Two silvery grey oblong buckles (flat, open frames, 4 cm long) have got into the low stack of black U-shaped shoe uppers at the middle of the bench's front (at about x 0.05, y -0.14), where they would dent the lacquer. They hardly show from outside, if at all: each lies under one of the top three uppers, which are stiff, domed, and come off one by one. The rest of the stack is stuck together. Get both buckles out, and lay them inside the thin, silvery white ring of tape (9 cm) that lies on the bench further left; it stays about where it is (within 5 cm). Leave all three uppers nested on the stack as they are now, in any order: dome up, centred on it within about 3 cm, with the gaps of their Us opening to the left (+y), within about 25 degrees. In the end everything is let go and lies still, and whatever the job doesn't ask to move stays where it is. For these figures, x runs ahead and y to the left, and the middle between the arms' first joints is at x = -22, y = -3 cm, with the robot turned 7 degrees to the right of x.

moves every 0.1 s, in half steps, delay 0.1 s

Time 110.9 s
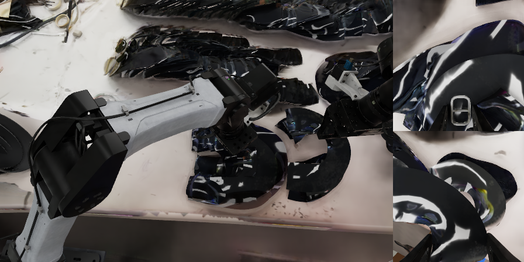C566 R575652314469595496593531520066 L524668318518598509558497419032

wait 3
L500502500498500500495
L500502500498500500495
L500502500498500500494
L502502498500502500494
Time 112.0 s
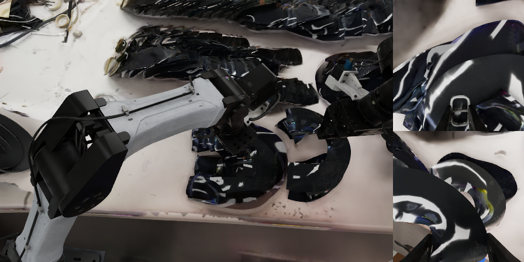C566 R575652314469595496593531520066 L525668318518598509558497419022

L500484500500500500495
L500466500500500500507
L486446505502504500500
L473426512504508498500
L447430516504512496500
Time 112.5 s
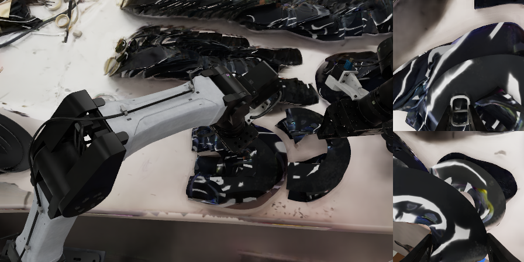C566 R575652314469595496593531520066 L524666318518598509558497418022

L428428526507514493500
L416438529507516489500
L416454525507518489500
L422468522507520489500
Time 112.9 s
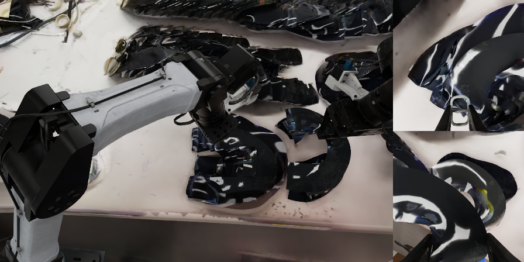C566 R575652314469595496593531520066 L512661322517598509555498416022

L428474522509522489500
L432472526511524487500
L434470527513524485500
L434470529513524485500
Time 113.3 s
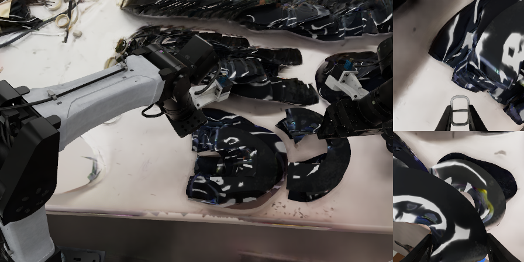C566 R575652314469595496593531520066 L498662326518598508549498413022

L432472528513524487500
R472500498 L434472527513524487500
R442500497 L434474525511524487500
R417500495 L434474525511524487500
